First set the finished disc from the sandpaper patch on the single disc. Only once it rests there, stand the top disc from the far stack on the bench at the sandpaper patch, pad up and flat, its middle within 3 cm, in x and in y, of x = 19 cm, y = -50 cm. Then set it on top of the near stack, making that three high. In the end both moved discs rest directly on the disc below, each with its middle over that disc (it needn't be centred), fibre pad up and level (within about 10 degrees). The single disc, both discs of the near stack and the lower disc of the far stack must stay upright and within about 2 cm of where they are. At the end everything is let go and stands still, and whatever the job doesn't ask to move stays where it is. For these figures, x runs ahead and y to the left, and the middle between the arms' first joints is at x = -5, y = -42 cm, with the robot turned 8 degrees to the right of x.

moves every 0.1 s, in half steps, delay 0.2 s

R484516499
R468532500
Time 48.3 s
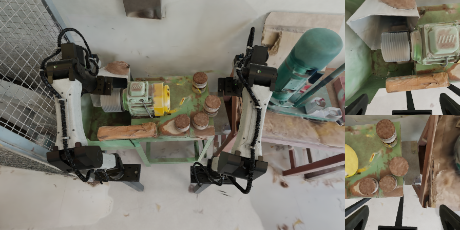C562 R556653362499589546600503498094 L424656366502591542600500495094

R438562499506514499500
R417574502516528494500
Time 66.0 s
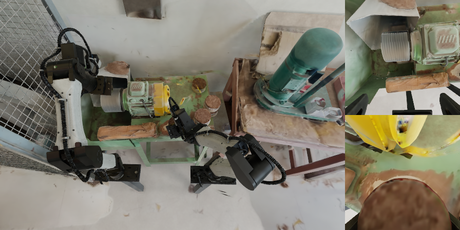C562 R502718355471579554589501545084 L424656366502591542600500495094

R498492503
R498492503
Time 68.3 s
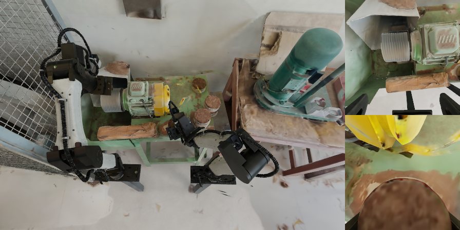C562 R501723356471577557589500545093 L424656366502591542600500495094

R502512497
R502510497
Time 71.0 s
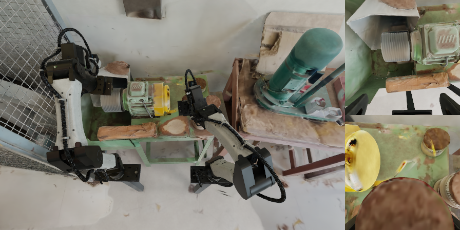C562 R525690373495576565600501507084 L424656366502591542600500495094

R607496538496512499490
R584502537
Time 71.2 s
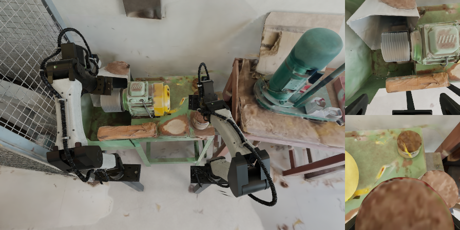C562 R538690377504577564600500493084 L424656366502591542600500495094

R545506530502488501490
R516504530509484501490
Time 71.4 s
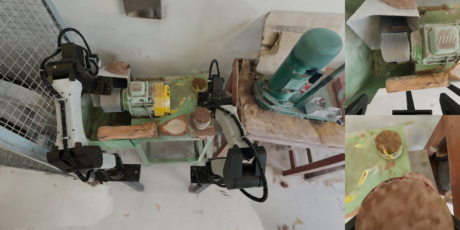C562 R548693378508580560599499487084 L424656366502591542600500495094

R495492525512484501490
R490488518511486502490
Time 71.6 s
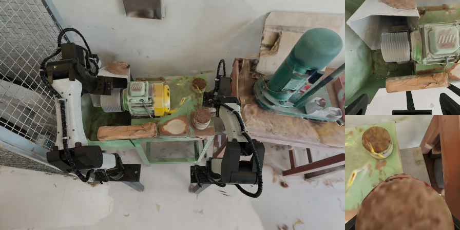C562 R551695380508580560599499488084 L424656366502591542600500495094

R492486512506490502490
R493488510506490502490
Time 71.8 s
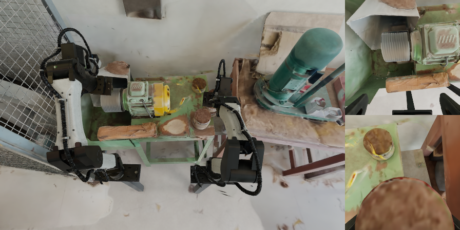C562 R551695381507579561599500490084 L424656366502591542600500495094

R496488509504492501490
R496488509504492501490
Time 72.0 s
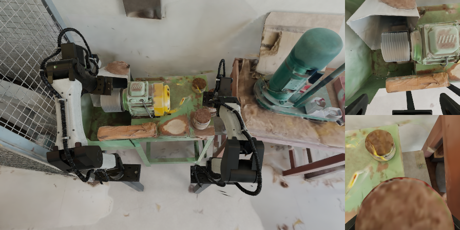C562 R550695381506579561600500490084 L424656366502591542600500495094

R497490508504494501490
R498490506
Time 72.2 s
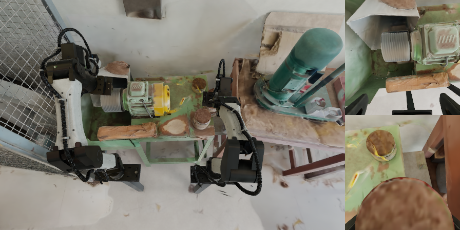C562 R550695381505579562600500492084 L424656366502591542600500495094

R498490506
R499492504
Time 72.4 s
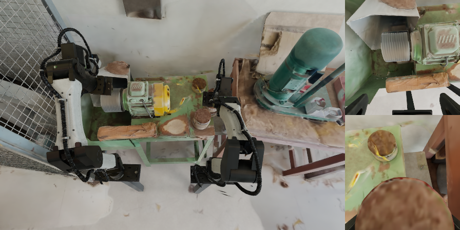C562 R550695381504578562600500494084 L424656366502591542600500495094

R501492503
R502492504
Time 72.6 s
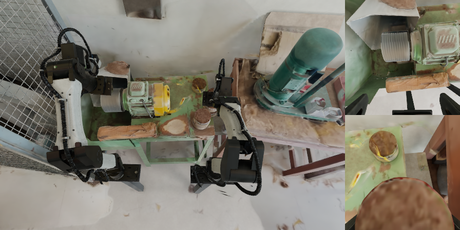C562 R550694381504578562600500494084 L424656366502591542600500495094

R502494504
R501494503
R501494503
R501494503
R501494503
R501494503
R501494503
R502496501
hold
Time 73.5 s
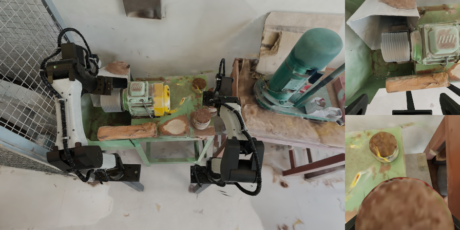C562 R550694382504578563600500494084 L424656366502591542600500495094

hold
hold
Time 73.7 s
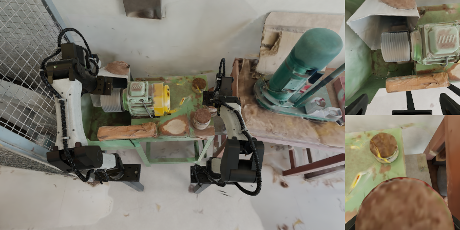C562 R550694382504578563600500494084 L424656366502591542600500495094

R499508497
R501516496
R499530494
R498544492
R499554487
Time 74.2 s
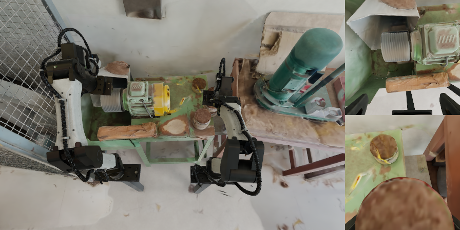C562 R550693383504576565600500494084 L424656366502591542600500495094

R499554487493500500490
R499546490
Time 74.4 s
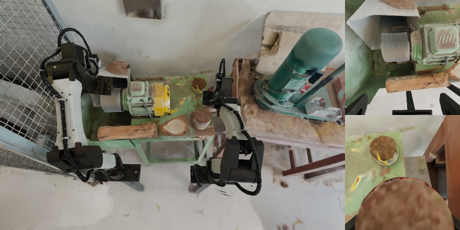C562 R550695383504576565600500494084 L424656366502591542600500495094

R498542489494500501490
R500538486493500500514
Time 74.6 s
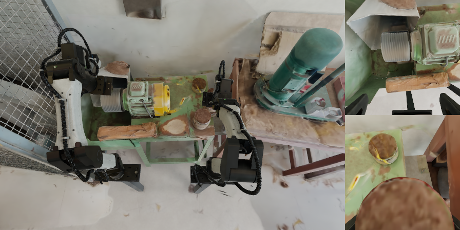C562 R550696383504576565600500494084 L424656366502591542600500495094

R498536484493500500511
R498534484493500500510
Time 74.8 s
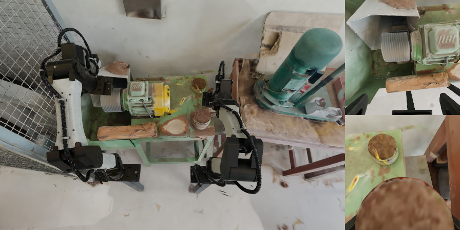C562 R550697383504575566600500494089 L424656366502591542600500495094

R498536482490500501500
R499538480487500501500
